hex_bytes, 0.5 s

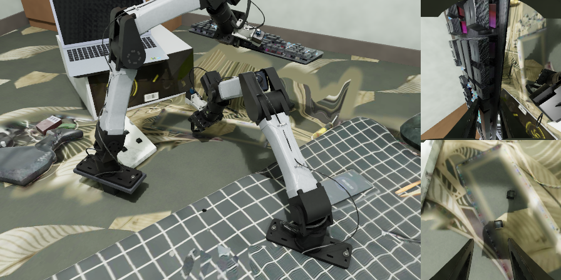R -41 778 1059, -40 84 36, 70 2 72, 57. L 88 460 1085, 39 75 54, -44 66 -60, 34. Camera 822, 0 62 78, 100 0 0

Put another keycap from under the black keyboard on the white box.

80487B9017FC7FD7EF601800800800800800800FFF
